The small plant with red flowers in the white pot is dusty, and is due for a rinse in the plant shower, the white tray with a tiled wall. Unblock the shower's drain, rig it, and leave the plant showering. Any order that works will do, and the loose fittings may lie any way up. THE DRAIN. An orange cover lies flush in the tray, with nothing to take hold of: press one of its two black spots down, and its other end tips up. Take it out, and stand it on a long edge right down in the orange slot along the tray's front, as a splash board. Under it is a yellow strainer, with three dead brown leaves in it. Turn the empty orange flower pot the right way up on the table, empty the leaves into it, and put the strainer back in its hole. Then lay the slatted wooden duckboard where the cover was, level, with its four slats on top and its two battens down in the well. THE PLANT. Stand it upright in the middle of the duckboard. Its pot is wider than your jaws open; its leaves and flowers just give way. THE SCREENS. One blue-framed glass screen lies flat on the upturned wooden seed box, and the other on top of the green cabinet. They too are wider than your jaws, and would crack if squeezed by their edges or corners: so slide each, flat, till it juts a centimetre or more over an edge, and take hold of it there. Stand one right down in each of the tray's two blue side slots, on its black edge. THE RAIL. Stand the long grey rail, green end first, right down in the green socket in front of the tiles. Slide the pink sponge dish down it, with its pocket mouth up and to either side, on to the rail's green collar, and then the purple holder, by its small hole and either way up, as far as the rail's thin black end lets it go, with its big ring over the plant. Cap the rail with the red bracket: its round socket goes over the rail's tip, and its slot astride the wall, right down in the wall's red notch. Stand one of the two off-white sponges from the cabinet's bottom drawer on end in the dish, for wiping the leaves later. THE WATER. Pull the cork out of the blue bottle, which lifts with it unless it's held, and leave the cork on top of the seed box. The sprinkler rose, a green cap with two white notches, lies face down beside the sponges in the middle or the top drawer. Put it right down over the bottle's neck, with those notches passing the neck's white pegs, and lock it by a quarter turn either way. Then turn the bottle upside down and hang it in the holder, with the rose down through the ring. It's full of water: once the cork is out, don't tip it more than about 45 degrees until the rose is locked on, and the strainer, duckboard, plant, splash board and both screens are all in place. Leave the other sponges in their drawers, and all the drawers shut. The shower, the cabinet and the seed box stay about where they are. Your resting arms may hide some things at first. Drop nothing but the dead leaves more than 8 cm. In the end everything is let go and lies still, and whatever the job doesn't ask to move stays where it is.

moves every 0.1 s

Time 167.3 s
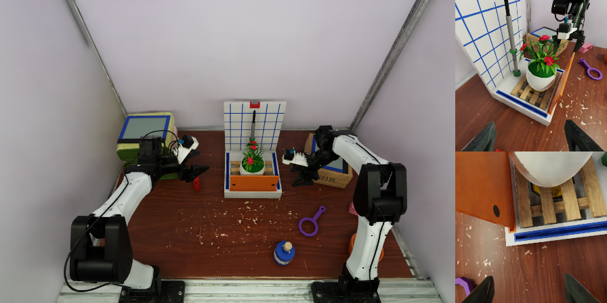C551 R563698380442581495512515598069 L481659375582537544546503411072

R552494481497508473495 L462472483501477496500
R552493482497508474500 L464476483500478496500
R553493481497508473500 L464475482501478495500
R554493480497509472500 L463475481501478495500
R551493481497508474500 L466480482500479495500
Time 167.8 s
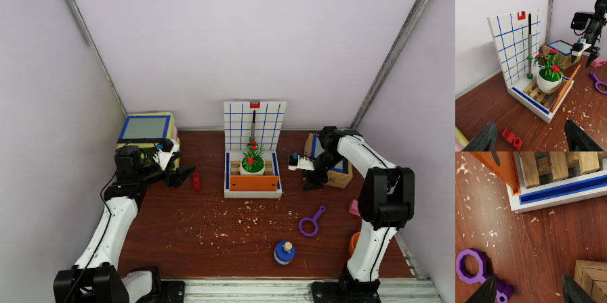C551 R574699374461592492520517597066 L469648367573529562564503423072

R553492480496509474500 L468478481502479495500
R554492481496509473500 L468478479503479495500
R552492481497508474500 L470482481503481495500
R555491480496508472494 L478488489501485497500
R559491479496509469494 L486497497498490498500
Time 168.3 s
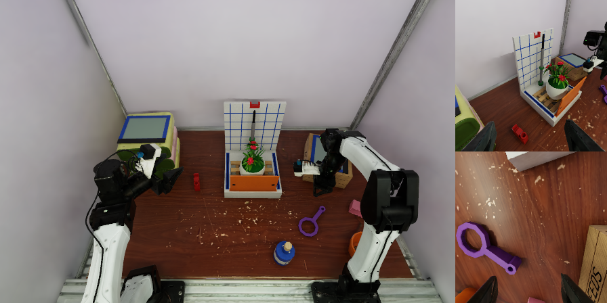C551 R585701369482598487528518594062 L461639360563520575575505434072

R563492479496510467500 L489504502496492498500
R566493479495510465500 L489505503496492499500
R567492482496509464500 L489505503497492499500
R567493484496509463500 L489505503497493499500
R565496486496508464500 L491505502497494500500
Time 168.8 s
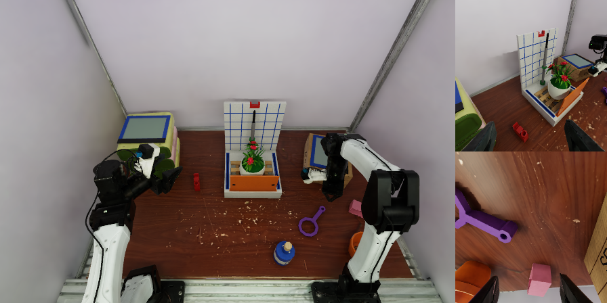C551 R601703363511597481539514591060 L459640361561521577578503437072

R562497489496508467500 L494502500499496500500
R555498492497506471500 L498501499
R548501493497506476500
R542502494498505480500
R538501495499504482500
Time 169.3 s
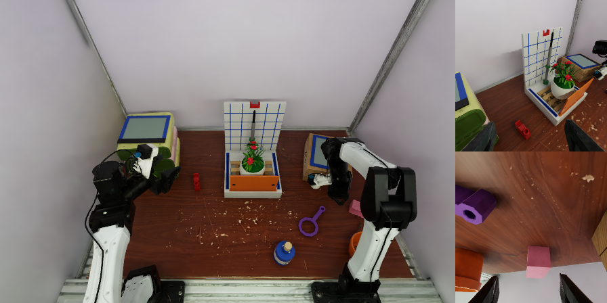C551 R612706361529592475546509588060 L458640361558522578580503440072

R535500495499504484500
R532498495499503485500
R531498496499503486500
R530498495499503487500
R531498494499503487500
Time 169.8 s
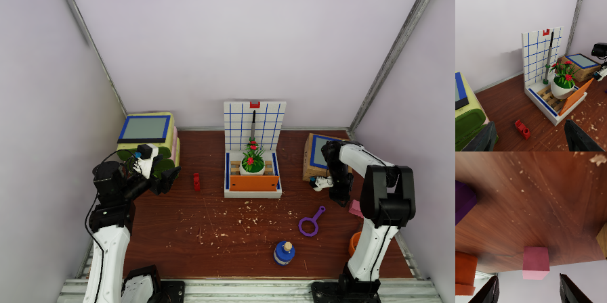C551 R616709361534590474547507588060 L458640361558522578580502440072

R529497494499503487500
R526494495499503488500
R524492496499503489500
R523491495499502489500
R523491495499502490500
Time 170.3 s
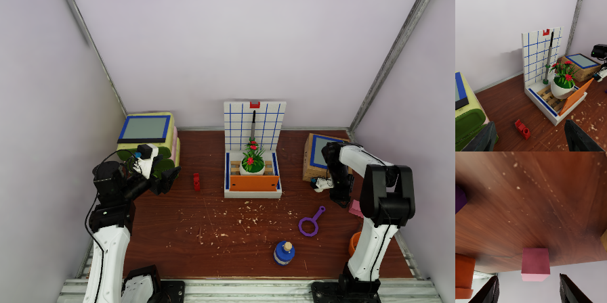C551 R617710360535590474548507587060 L458640361558522578580502440072

R523491495499502490500
R521491496499502491500
R516492497499501492500
R509493498499500494500
R505495498499499496500
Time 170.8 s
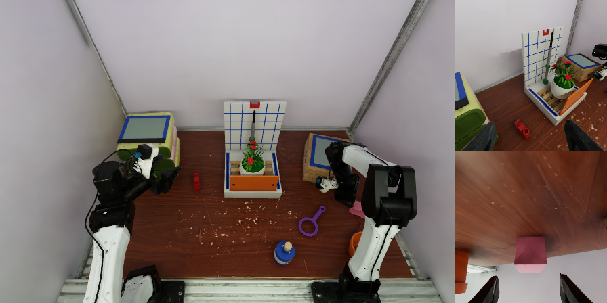C551 R623708359542587472550503586060 L458640361558522578580502440072

R502497499
R500498499
hold
hold
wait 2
R504508500501500501500
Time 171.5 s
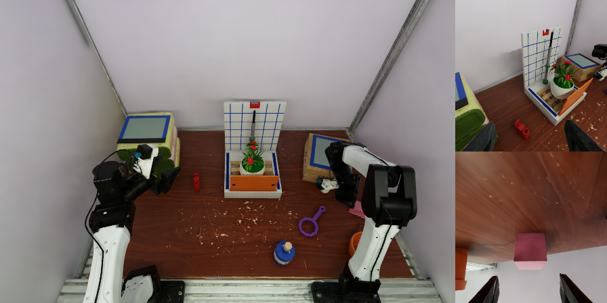C551 R623708359543586472550503586060 L458640361558522578580502440072

R508514500502500501500
R509517501
R510516502503499500500
R508514504503499500500
R507513503
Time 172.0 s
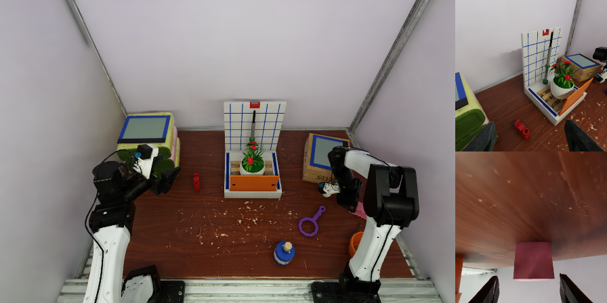C551 R626712356543586471551504586060 L458640361558522578580502440072

R507511503
R506509503
R505509502
R505509501500499500500
R505510499
